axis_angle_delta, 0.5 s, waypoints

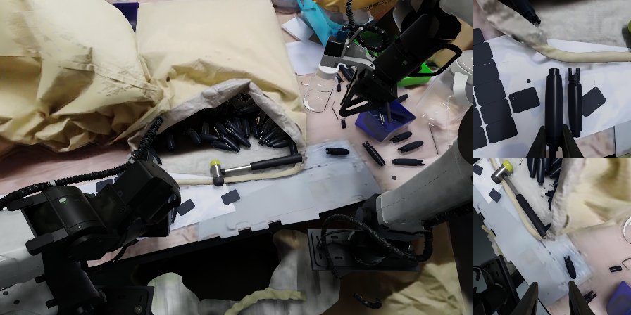R 239 -276 165, 7 43 -90, 80 -56 -21, 31. L 146 133 48, 47 -13 -87, -21 -98 3, 16. Camera -83 16 553, 53 -12 -84, -20 -98 1

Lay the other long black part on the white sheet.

right position: -1.8 -5.3 -6.3; rotation: -0.46 -0.32 0.83 23.4; gripper: 3.2
left position: -0.1 0.5 0.0; rotation: 0.94 -0.22 -0.26 1.9; gripper: 0.0
